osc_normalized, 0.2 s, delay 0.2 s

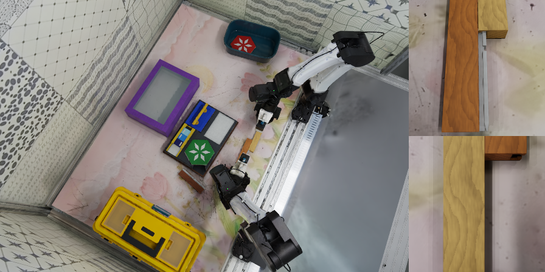R 138 -124 15, -3 42 -91, 100 4 -2, 20. L 140 100 18, 1 -69 -72, -100 -1 0, 15. Camera 158 376 1189, 14 -28 -95, -89 -45 0

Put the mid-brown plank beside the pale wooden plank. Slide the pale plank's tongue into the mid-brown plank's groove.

[-0.001, 0.081, 0.000, 0.000, 0.000, 0.000, 0.57, -0.002, 0.002, -0.003, 0.004, 0.004, 0.000, 0.66]
